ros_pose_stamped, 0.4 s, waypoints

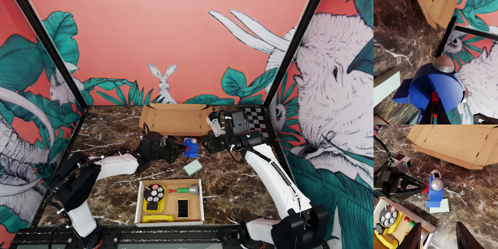R 309 -154 228, 47 45 -76, 45 -86 -24, 42. L 348 -55 128, 43 -82 -39, 39 -22 90, 7. Camera -126 -58 870, 64 -1 -77, -1 -100 0
right_pose: {position: {x: 0.3092, y: -0.1543, z: 0.2282}, orientation: {x: -0.919, y: -0.183, z: -0.294, w: 0.189}}
right_gripper: {position: 0.0420}
left_pose: {position: {x: 0.3479, y: -0.0546, z: 0.1278}, orientation: {x: 0.778, y: 0.296, z: 0.067, w: 0.550}}
left_gripper: {position: 0.0069}

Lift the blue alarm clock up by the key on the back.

right_pose: {position: {x: 0.3216, y: -0.1416, z: 0.2139}, orientation: {x: -0.917, y: -0.181, z: -0.294, w: 0.199}}
right_gripper: {position: 0.0424}
left_pose: {position: {x: 0.3537, y: -0.0632, z: 0.1578}, orientation: {x: 0.758, y: 0.271, z: 0.087, w: 0.586}}
left_gripper: {position: 0.0000}
